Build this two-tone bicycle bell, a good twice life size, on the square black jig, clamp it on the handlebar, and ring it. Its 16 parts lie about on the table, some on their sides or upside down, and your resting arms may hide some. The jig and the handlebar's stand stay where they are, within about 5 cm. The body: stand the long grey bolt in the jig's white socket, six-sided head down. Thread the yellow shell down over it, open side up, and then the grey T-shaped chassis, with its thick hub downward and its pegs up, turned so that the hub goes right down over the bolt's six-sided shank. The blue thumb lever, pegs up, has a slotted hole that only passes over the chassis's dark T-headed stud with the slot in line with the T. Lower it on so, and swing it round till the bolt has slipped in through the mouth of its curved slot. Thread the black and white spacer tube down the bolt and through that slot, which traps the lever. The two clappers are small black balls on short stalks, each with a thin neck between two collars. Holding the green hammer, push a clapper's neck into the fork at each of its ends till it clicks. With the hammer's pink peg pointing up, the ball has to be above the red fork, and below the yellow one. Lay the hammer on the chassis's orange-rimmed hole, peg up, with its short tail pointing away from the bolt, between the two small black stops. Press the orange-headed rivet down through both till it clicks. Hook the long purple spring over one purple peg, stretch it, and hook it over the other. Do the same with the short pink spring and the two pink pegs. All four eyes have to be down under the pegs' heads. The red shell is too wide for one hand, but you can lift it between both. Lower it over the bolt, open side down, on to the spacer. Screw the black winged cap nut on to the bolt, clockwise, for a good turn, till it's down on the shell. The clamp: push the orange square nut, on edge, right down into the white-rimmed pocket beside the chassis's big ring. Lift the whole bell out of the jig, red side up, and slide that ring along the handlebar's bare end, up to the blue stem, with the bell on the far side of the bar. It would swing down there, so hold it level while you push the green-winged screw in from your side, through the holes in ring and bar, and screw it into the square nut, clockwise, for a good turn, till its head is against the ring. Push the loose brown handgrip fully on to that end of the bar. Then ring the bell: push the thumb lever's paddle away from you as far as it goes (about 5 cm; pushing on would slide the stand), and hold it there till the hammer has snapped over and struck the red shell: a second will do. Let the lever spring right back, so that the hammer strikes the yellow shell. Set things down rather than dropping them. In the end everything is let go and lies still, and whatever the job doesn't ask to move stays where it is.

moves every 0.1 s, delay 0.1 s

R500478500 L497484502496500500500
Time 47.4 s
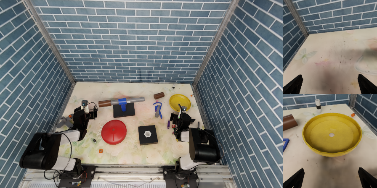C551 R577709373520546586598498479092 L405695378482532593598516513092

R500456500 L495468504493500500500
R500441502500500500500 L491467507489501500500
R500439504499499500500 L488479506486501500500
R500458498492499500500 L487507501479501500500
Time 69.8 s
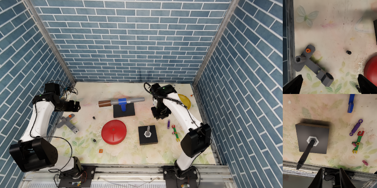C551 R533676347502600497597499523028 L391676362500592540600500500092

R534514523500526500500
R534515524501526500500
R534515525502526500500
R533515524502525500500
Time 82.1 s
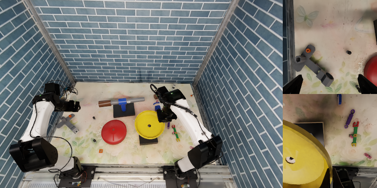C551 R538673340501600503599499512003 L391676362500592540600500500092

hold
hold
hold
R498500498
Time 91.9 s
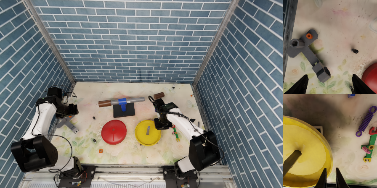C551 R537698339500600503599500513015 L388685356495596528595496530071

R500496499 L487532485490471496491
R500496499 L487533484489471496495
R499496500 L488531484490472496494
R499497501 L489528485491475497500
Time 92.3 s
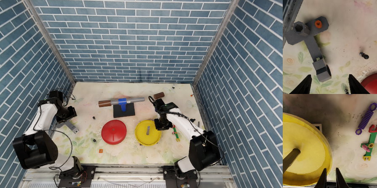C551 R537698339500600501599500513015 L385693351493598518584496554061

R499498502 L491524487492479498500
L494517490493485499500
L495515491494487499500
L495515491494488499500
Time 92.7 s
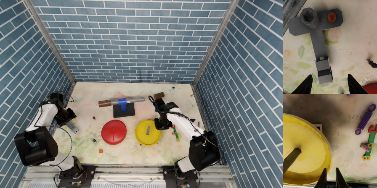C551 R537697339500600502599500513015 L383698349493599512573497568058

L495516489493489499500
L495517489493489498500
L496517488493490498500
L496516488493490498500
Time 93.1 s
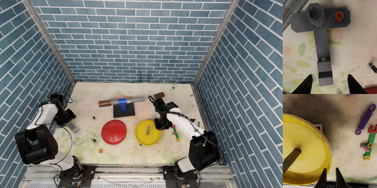C551 R537697339500600502599500513015 L382700348494599509566498575058

L498514490493492499500
L499512491494494499500
L499510492495496500500
L499509492495497500500
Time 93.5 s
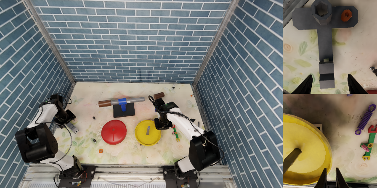C551 R537697339500600502599500513015 L382702347494600507562498579058

L499508492495498500500
L499508492495498500500
L499507493496498500500
L499505495497499500500
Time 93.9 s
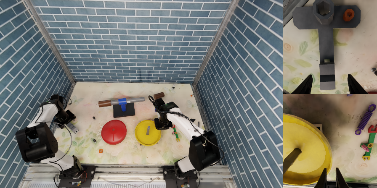C551 R537697339500600502599500513015 L381704346494600504560500580058

L500502497
hold
hold
hold
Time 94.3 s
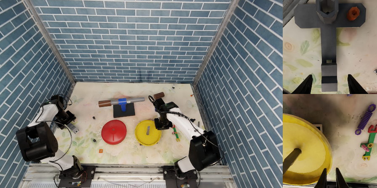C551 R537697339500600502599500513015 L381704346494600503560501580058

L500513499499500499500
L499526499499499498500
L498529500
L498522504
L497512509504500500500
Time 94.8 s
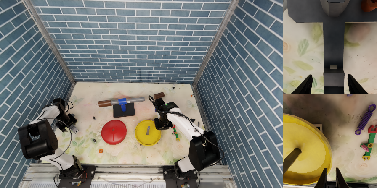C551 R537697339500600502599500513015 L381712343496600498559504581058

L497509510504500500500
L498507508503500500500
L499505506
L500501505503501500460
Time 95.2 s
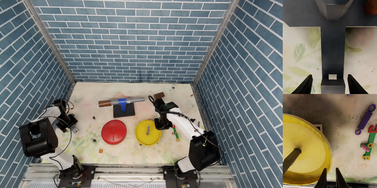C551 R537697339500600502599500513015 L380715344495600499559503581058

L500500505503501500460
L501500504502501499461
L501500503502501500468
L501500502502501499468
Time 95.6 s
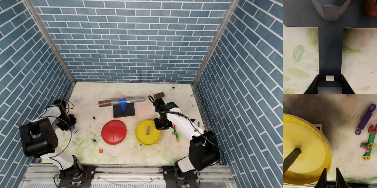C551 R537697339500600502599500513015 L380715345495600500559503581032

L501500502501501499468
L501490501
L500480501
L500471502
L500462503
L498466503
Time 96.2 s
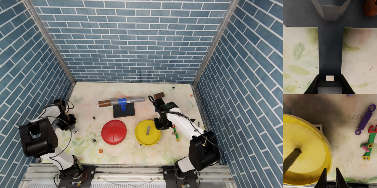C551 R537697339500600502599500513015 L381713345497600499559502581032

L499474502
L499483499
L499486500
L498486502
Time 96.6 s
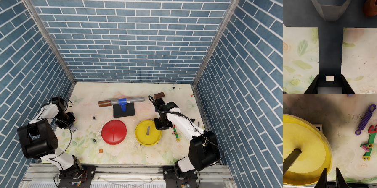C551 R537697339500600502599500513015 L381709345497600499559502581032

L498486503503500502490
L497488504503500502490
L498491503502500502490
L498496502
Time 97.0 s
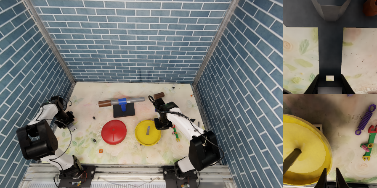C551 R537697339500600502599500513015 L381706345496600501559501581032

hold
hold
hold
hold
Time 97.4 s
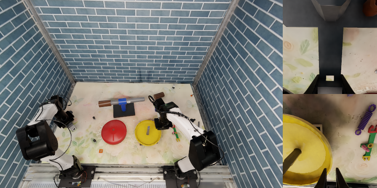C551 R537697339500600502599500513015 L381705345496600502559501581032

R494496504501503504500 L508489503502501497490
R488492508501506509500 L518477507504503494490
R482489511502508513500 L526467510506504490490
R484491509501507512500 L526471507505503490490
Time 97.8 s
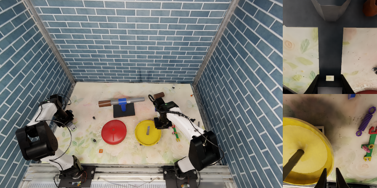C551 R535696340497600503599503512015 L382702346498600503559499580032

R483491508501508513507 L531472506504504488490
R483490509501509514507 L534473504503504487490
R480488512501510516500 L538470506504505485490
R483489511501508514500 L533475505504503487490
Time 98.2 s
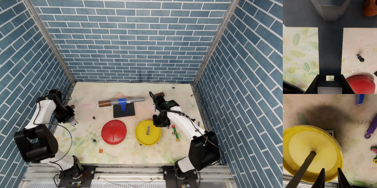C551 R530693343485599506599515504021 L389691350507599509563488576032

R482489511501508514500 L535475505505503486490
R481489511501508515500 L538474506505503484490
R479487513501509516500 L542470509506504483490
R482489512501508514500 L536475508506503485490
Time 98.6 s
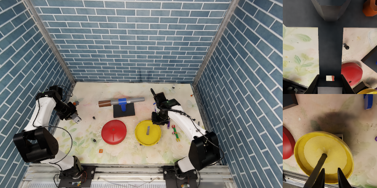C551 R526691346475597508597525498021 L397684352517598513565479573032

R481487513502508515507 L537476508505503484490
R480487513502509516507 L540476508505504483490
R478485515502509518500 L544472511507505481490
R482487513502507515500 L537478509505504484490
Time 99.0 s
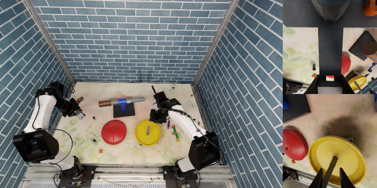C551 R521688349465593512593537491027 L406676355528594517565468569032

R481485513502508515500 L538479509505503483490
R480484514503509516505 L540478511505504482490
R477482516503510518505 L546475513507505480490
R483485513503507515500 L536481511505504483490
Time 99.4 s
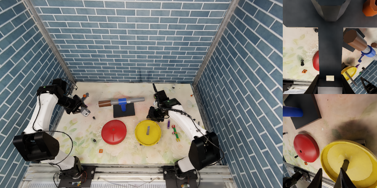C551 R516685353455588516587547484031 L416670357540589521564456563032

R482484512503507516500 L537482512505504483490
R481484512503508517500 L540480515506504482490
R478483512504508519500 L545476518508505480490
R477480513504509520507 L549475520509506478490
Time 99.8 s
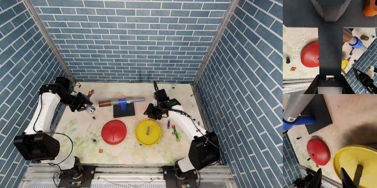C551 R511682357445580523577560477032 L427664359553581523560444558032

R475476514505509521507 L549476521510507477490
R475474514505509521500 L547477521510507478490
R474474514506509521500 L549478521510507477490
R473473514506509522500 L550480521509507476490
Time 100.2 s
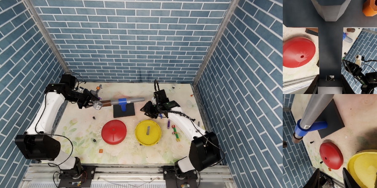C551 R506679361437572530566570472038 L438658363565571526554432550032

R475473513506508521500 L547483519508507477490
R475471515507509522508 L548485518509508477490
R475469516507510522508 L550486519510509476490
R476470515507509521500 L546487517510509478490
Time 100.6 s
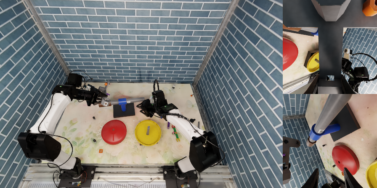C551 R499676365430560538551580468044 L451656368577558527544421543032

R477468516508509521500 L547488518511509477490
R478469519508511521500 L548490519512509477490
R480474518507510519500 L545494517512509478490
R478474520506512521505 L532492513510508483490
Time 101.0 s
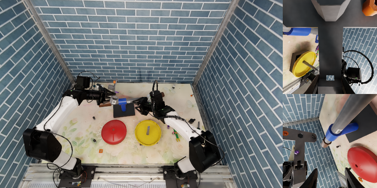C551 R491669369423543547530590468046 L465656372588540526530411535032

R476475523506513523505 L519490510508506488490
R475474523506514525500 L511489505506505492490
R477473522507514524500 L508493501505505494490
R483473520507513522500 L507496500503505495490
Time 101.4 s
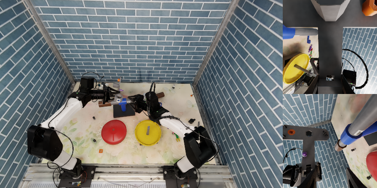C551 R483666374422530555513594467050 L469655374590534527525408530032

R488473517507512519500 L507498499503505495490
R492475514506510516500 L506500499502505496490
R494477512506509514500 L504501500501503497490
R495478510506507512500 L502501501
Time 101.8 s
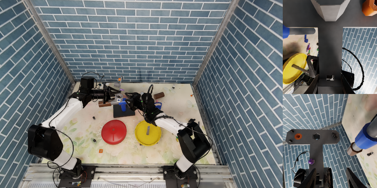C551 R478663378425517563496595469050 L470654374592530524523407528032

R495479509506506511500
R495478508506505510500
R495477508506505510500
R496477506506504509500
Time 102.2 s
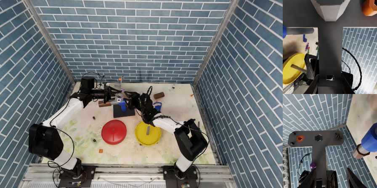C551 R476662380427512567488595470050 L470654375593528523522406527032

R498481504506503507500
R500484503505502506500
R500486503505502505500
R500488502504501504500
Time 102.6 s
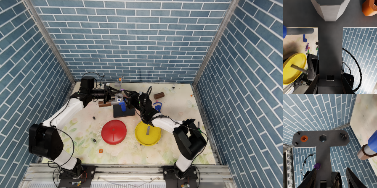C551 R476660381428509569484595472050 L470654375593528523522406527032

R500488502504501504500
R500488501504501503500
R500488501504501503500
R500489501504501503500
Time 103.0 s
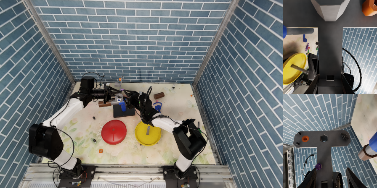C551 R476659382428508569483595472050 L470654375593528523522406527032

R500492501503501502500
R499495500
R499498500
hold
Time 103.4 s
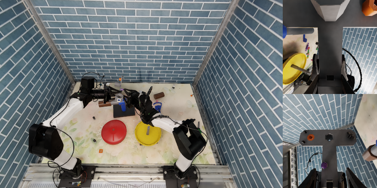C551 R476657382429504570481595475050 L470654375593528523522406527032

hold
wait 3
R494501506500498501500
R489501511500497502500
R488501512500497502500
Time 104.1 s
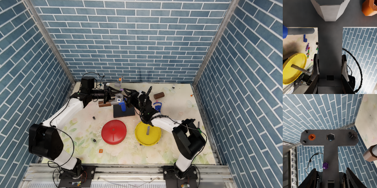C551 R475657383429503570480595476050 L470654375593529524522406527032

R490500510500497502500
R492497508500497503500
R492495507500497503500
R493497506500497502500
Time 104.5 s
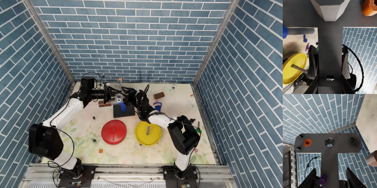C551 R471658387428502570479595476050 L470654375593529524522406527032

R494498505500497501500
R494499504
R494500504
R494501504
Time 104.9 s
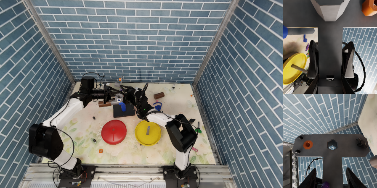C551 R469656389428501569478595476050 L470654375593529524522406527032

R496503502
R498504500
R499504499498498500460
R499504498498498500460
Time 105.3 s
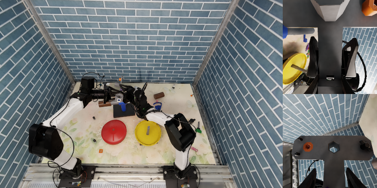C551 R468656390428501569478595476041 L470654375593528524522406527032

R499501498499498501469
R500500499500498500470
R500500499500498500470
hold
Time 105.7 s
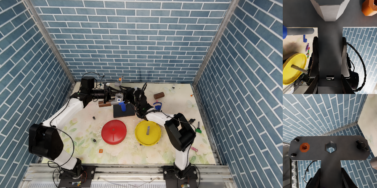C551 R468657390427501569478594475032 L470654375593528524522406527032

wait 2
R499500498
R499500498
R498499497
R498499497
R498500497
R499499498
hold
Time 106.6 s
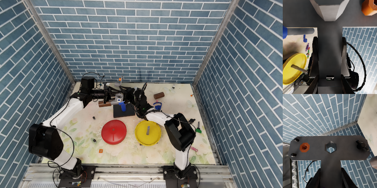C551 R468657390427501568478594475032 L470654375593529524522406527032

hold
hold
L500500500500500500514
L500500500500500500514
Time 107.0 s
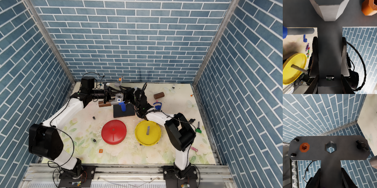C551 R468657390426501567478594474032 L470654375593529524522406527032

L500500500500500500513
R503499503500504500490
R505499505500505501490
R505499505500505501490
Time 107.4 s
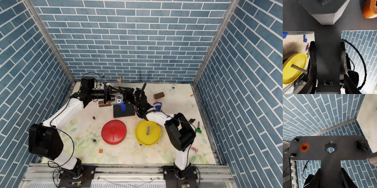C551 R467657389423501564480594474032 L470654375593529524522406527045

R504499505500505501490 L492497498
R504499504500504501490 L486495496
R502499502 L483493494
L486491494
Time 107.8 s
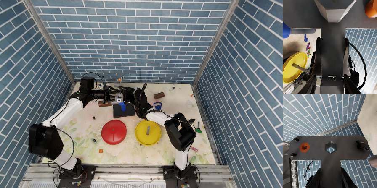C551 R468657390426501567479594475032 L469655374593529523522407529045

L489488493503502500500
L489487492504502500500
L488486493504501500500
R501498501 L488485493504501499500
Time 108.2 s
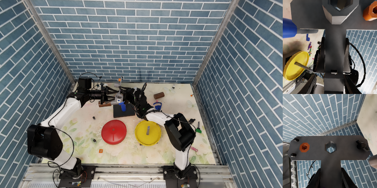C551 R467658390426502567479594475032 L465655374593530523523407530045

R501497501 L489485493503501499500
R501498501 L489485494503501499500
L492485494504501499500
L494483495505501499500
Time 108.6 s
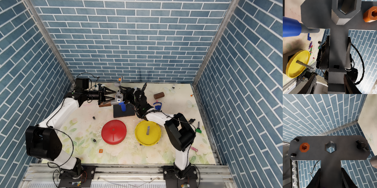C551 R467657390426501568478594475032 L462655373592530523523408531045

L497483495505501499500
L498484496505501499500
L498484497505501499500
L498484497505501499500
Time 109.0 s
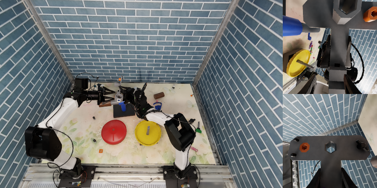C551 R467657390426500568478594475032 L461655372592530523523408531045

L498485498505501499500
L499490498503501499500
L500497499
hold
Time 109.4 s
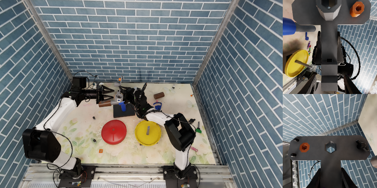C551 R467657390426500568478594475032 L461650372593528523522406526045

L500503501
L500503501
L500502501
L500502501
L500502501
L500502501
L500502501
L500502501
L500502501
L500502501
L500502501
L500502501
L500502501
L500502501
L500502501
L500502501
R507499490499501491490 L490506502505495504500
R513497480499501483490 L480510503509490507500
R520494472499502477490 L472514503513486510500
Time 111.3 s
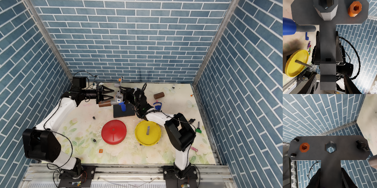C551 R468659389426505567482595473032 L460652372593529524522406527045

R524482466501502475490 L469511503517484512500
R524482465502503473490 L469506504521484513500
R524493465500503471490 L468505505522484514500
R524503467499503469490 L467507507522484514500
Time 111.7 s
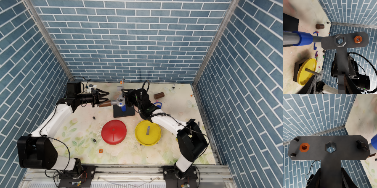C551 R474655380430522568503596473032 L451657372585534541528406520045

R526504468499504469490 L467508508521483514500
R527499468500504470490 L467507508521483514500
R529494468501504470490 L466506508522483514500
R530492468502504471490 L465503508522483514500
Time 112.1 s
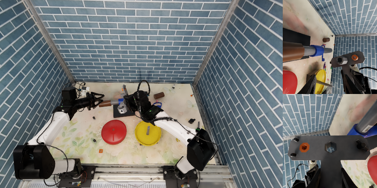C551 R480659368442546567533589468032 L440664374571536560538408510045

R532494468502504470490 L465502508523483515500
R534498468502504470490 L465501508523483515500
R535499468502505470490 L465501508523483515500
R536500469502505470490 L474496507518487511500
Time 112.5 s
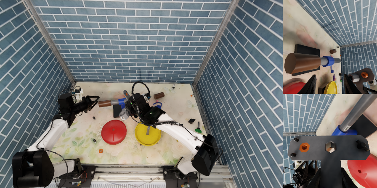C551 R485660360454559567554578468032 L431668375559534573547412503045

R537499469502505470490 L484490506514491508500
R539498470502505470490 L492485504511495505500
R540498470502506469490 L495487502509497504500
R541499470503506469490 L496490500506497503500
